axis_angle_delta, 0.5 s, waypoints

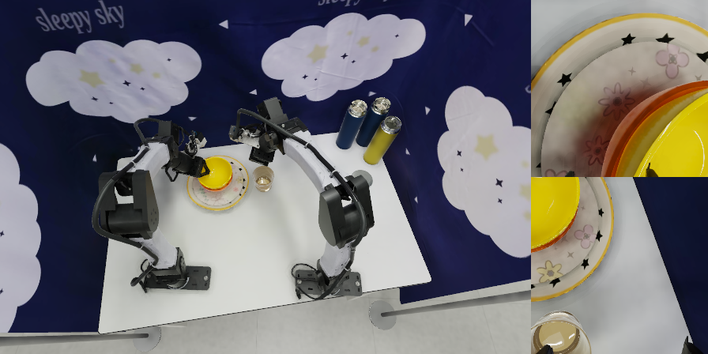R 377 5 172, 34 43 -84, 94 -20 28, 71. L 348 193 68, 24 -39 -89, -33 -89 30, 37. Camera -135 -46 937, 47 2 -88, 4 -100 0

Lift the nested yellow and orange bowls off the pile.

right position: 0.0 0.0 0.0; rotation: 0.33 -0.19 -0.92 0.1; gripper: 7.0
left position: 0.0 -0.4 -0.1; rotation: 0.89 0.28 0.35 0.7; gripper: 2.2
